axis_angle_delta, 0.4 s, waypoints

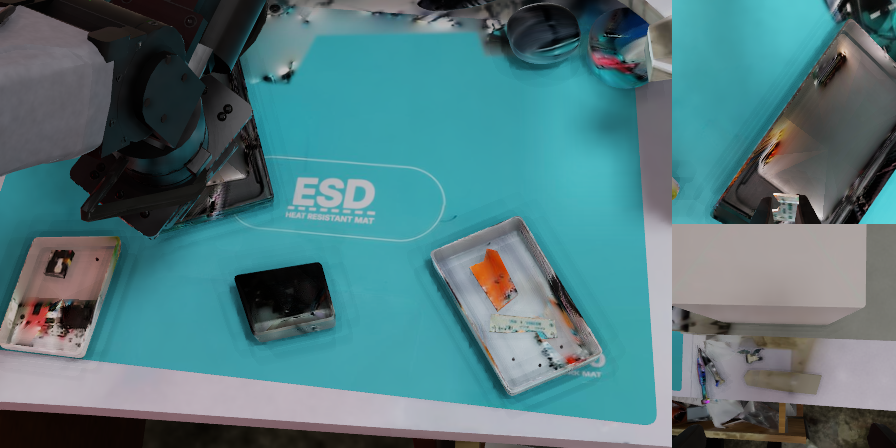R 276 -355 316, 46 2 -89, 0 -100 -2, 92. L 383 201 39, 34 19 -92, 80 -58 18, 14. Camera -2 -6 703, 45 12 -88, 6 -99 -11

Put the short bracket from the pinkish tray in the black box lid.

right position: 0.0 0.0 0.0
left position: 1.4 -0.2 0.2; rotation: -0.32 -0.93 -0.21 2.8; gripper: 0.0
